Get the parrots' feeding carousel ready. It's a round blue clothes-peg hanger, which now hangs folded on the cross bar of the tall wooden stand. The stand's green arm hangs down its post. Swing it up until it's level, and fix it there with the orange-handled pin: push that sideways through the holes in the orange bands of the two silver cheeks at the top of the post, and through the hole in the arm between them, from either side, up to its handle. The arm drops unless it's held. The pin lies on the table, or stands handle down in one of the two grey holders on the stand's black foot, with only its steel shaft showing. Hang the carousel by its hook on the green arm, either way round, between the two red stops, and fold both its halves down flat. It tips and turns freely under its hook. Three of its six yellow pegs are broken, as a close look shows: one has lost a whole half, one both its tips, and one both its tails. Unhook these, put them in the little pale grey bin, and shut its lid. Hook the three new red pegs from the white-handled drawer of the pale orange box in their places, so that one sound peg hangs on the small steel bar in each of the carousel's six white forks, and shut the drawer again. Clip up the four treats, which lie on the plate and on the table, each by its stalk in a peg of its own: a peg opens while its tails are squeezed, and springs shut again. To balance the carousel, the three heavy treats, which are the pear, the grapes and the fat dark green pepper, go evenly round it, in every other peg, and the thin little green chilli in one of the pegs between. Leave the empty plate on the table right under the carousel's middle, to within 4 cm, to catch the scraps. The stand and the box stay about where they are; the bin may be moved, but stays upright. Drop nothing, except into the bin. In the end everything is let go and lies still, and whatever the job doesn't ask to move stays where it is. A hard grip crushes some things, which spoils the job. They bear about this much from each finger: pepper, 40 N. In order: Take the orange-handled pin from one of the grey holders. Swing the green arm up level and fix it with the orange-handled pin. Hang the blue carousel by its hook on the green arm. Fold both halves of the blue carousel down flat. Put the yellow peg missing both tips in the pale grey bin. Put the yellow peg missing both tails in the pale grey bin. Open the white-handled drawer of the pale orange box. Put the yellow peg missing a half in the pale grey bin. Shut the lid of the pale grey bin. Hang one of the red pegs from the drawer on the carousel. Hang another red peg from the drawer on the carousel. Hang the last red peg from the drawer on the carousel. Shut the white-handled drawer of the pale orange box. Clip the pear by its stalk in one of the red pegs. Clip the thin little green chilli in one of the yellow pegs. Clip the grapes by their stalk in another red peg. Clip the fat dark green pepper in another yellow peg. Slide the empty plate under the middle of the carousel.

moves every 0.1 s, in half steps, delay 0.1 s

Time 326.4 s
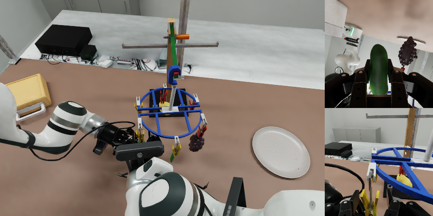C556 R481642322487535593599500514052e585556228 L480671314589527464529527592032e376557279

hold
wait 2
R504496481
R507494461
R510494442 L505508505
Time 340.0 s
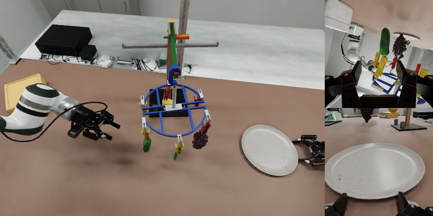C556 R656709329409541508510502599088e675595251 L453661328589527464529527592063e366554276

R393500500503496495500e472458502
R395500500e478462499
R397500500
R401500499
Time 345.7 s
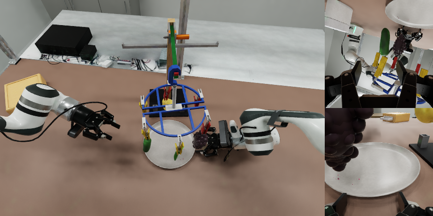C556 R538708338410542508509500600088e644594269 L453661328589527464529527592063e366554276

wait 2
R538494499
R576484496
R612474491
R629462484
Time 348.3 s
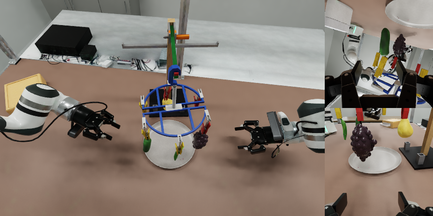C556 R580686335410542507508500600088e656571249 L453661328589527464529527592063e366554276

hold
hold
hold
hold
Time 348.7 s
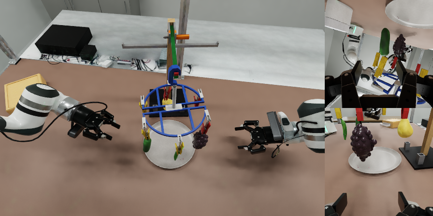C556 R580686335410542507508500600088e656571249 L453661328589527464529527592063e366554276

hold
hold
hold
hold
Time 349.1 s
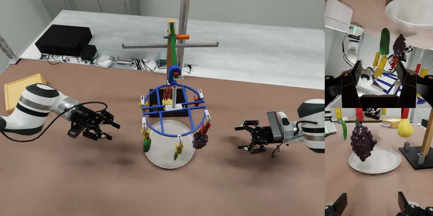C556 R580686335410542507508500600088e656571249 L453661328589527464529527592063e366554276

hold
hold
hold
hold
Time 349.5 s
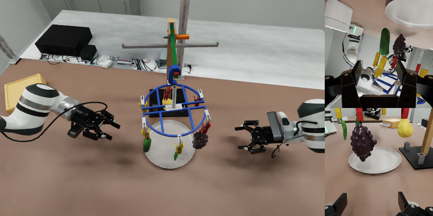C556 R580686335410542507508500600088e656571249 L453661328589527464529527592063e366554276

done
